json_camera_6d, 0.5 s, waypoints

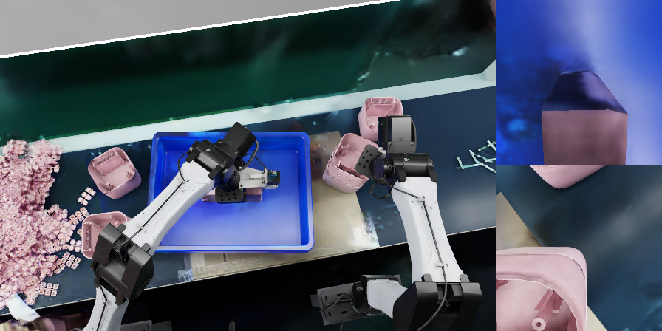R 298 2 964, 9 -1 100, 89 45 -7, 3. L -22 61 1005, 24 32 92, 0 94 -33, 48. Camera 1051, 0 -31 -95
{"right": {"position": [0.298, 0.002, 0.964], "rotation": [0.443, -0.895, -0.052, 0.892, 0.445, -0.073], "gripper": 0.003}, "left": {"position": [-0.022, 0.061, 1.005], "rotation": [0.971, -0.076, -0.229, -0.004, 0.945, -0.328], "gripper": 0.048}}

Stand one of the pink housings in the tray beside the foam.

{"right": {"position": [0.298, -0.001, 0.923], "rotation": [0.443, -0.896, -0.006, 0.892, 0.442, -0.095], "gripper": 0.000}, "left": {"position": [-0.037, 0.040, 0.942], "rotation": [0.954, -0.221, -0.201, 0.161, 0.948, -0.275], "gripper": 0.048}}
